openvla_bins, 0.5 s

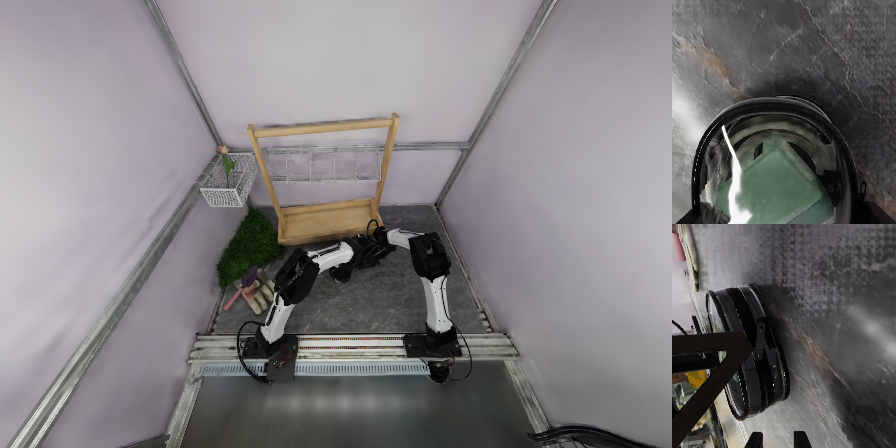R 108 201 927, -79 59 19, 49 39 78, 15. L 26 225 908, -17 51 84, 48 -71 52, 71. Camera 884, -1 -63 -78

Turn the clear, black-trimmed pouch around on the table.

128 128 128 128 128 128 42 128 126 126 119 128 129 241
